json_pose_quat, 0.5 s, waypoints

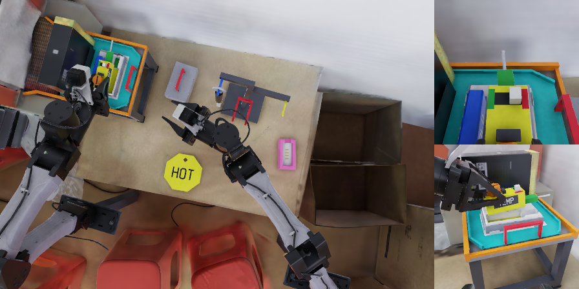R 385 179 257, 24 96 -11, 97 -25 0, 44. L 417 391 239, 91 3 -41, 4 -100 0, 30. Camera 290 26 1010, 6 2 -100, 28 -96 0
{"right": {"position": [0.385, 0.179, 0.257], "rotation": [0.410, -0.588, -0.457, -0.526], "gripper": 0.044}, "left": {"position": [0.417, 0.391, 0.239], "rotation": [0.009, -0.840, -0.015, -0.543], "gripper": 0.030}}

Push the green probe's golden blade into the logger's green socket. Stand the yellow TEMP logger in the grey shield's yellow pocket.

{"right": {"position": [0.384, 0.179, 0.260], "rotation": [0.413, -0.586, -0.455, -0.527]}, "left": {"position": [0.420, 0.387, 0.235], "rotation": [0.000, -0.835, -0.005, -0.550], "gripper": 0.000}}
